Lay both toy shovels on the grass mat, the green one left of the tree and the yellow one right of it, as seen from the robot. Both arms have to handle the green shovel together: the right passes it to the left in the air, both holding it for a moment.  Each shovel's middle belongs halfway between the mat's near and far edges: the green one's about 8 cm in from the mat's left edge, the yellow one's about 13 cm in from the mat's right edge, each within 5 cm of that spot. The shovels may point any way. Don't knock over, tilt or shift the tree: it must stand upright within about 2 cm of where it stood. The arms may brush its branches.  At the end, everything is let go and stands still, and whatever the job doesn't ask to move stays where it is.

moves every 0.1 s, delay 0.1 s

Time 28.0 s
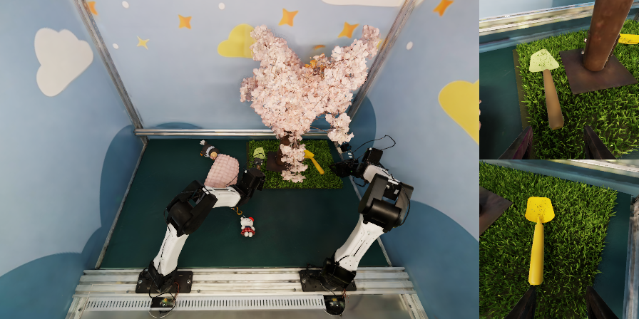C550 R622696405475565572595500533051 L523697395533543584593501463052

R501502501
R501502501
hold
hold
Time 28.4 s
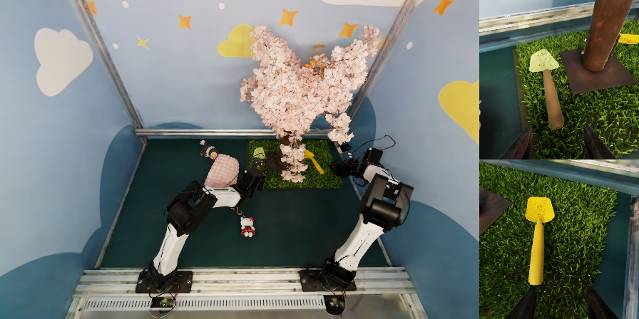C550 R622696405475565572595500533051 L523697395533543584593501463052

hold
hold
hold
hold
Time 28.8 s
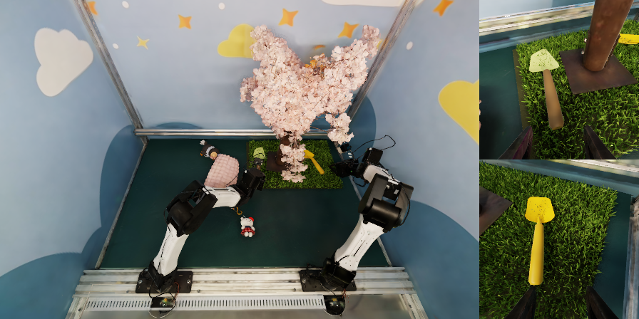C550 R622696405475565572595500533051 L523697395533543584593501463052

done
